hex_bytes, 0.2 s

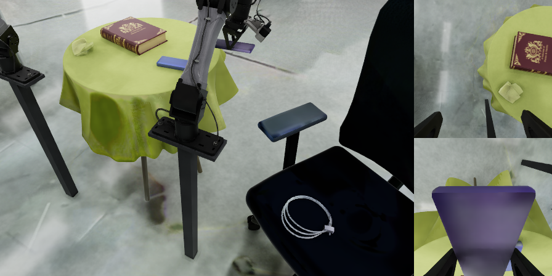R 101 518 1016, -16 99 -2, -36 -8 -93, 63. L -578 290 1196, 24 87 44, 88 0 -47, 92. Camera 608, 1 70 72, 100 -2 0

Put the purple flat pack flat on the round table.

6FF7C983D81380B7D3782800800800800800800000
